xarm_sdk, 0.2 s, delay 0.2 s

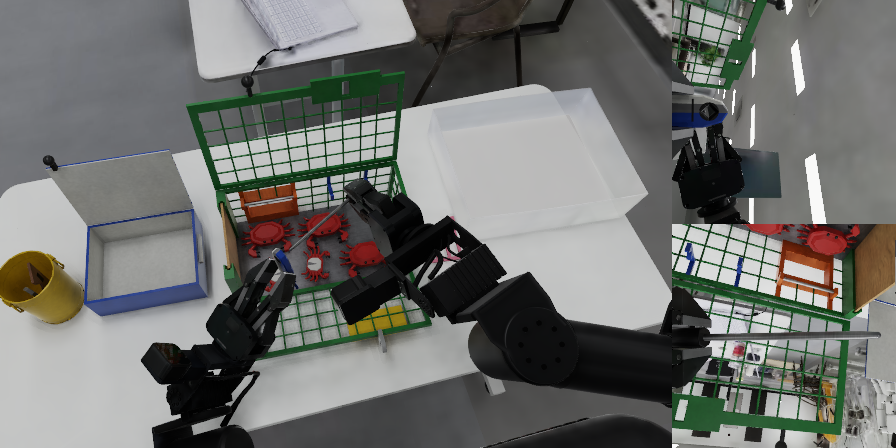R 509 -60 249, 88 31 -36, 31 19 93, 15. L 427 76 220, 52 -69 51, -85 -50 17, 26. Camera 153 62 863, 46 -11 -88, -24 -97 0
right.set_servo_cartesian([509.4, -59.7, 248.5, 111.0, 4.0, 110.8])
right.set_gripper_position(120)
left.set_servo_cartesian([427.4, 76.1, 220.1, 19.0, -57.7, 104.6])
left.set_gripper_position(204)

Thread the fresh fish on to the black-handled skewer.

right.set_servo_cartesian([506.0, -51.4, 250.8, 111.0, 4.0, 110.7])
right.set_gripper_position(0)
left.set_servo_cartesian([427.0, 76.3, 219.7, 19.2, -57.8, 104.3])
left.set_gripper_position(0)
